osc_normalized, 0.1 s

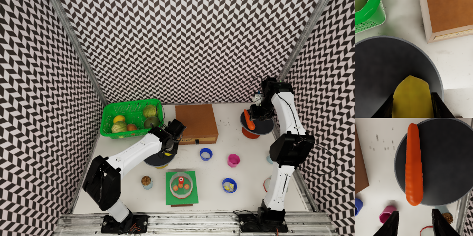R 444 -344 198, 18 1 -98, -1 -100 -1, 44. L 314 116 140, 40 3 -92, -14 -98 -10, 44. Camera -111 55 892, 63 1 -77, 0 -100 -2

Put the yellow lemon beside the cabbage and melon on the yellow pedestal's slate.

[0.000, 0.000, 0.000, 0.000, 0.000, 0.000, 0.06, 0.000, 0.000, 0.000, 0.000, 0.000, 0.000, 1.00]
